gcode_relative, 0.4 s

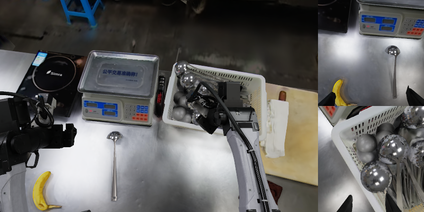R 366 -191 217, 42 23 -88, 74 -65 18, 41. L 272 275 309, 47 -1 -89, 1 -100 1, 92. Camera 64 -40 903, 45 1 -89, 1 -100 -1

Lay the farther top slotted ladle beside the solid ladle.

T1 G91 G1 X32.2 Y-46.1 Z-7.7 A-0.7 B-2.1 C7.0 S40.2
